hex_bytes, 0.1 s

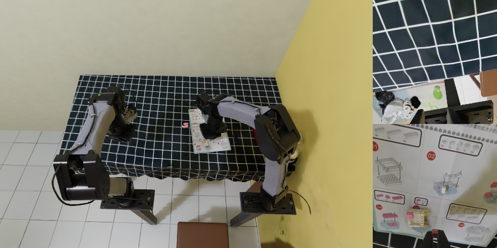R 104 836 439, -2 100 -3, 96 3 29, 7. L -251 742 382, 0 100 -1, 96 0 -28, 25. Camera 879, -1 85 52, 100 1 0

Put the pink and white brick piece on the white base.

7EE7C580E7F3805813F57800800800800800800B71
